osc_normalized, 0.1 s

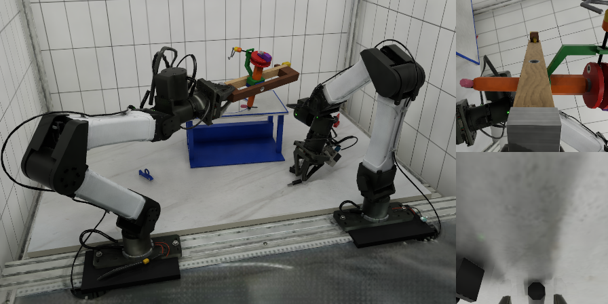R 207 -184 24, -7 32 -95, -97 -24 -1, 28. L 204 38 304, 52 -85 1, -21 -12 97, 24. Camera -759 259 685, 85 -19 -49, -22 -98 0

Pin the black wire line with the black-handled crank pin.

[0.002, -0.001, 0.002, 0.000, 0.000, 0.000, 0.38, 0.000, 0.000, 0.000, 0.000, 0.000, 0.000, 1.00]
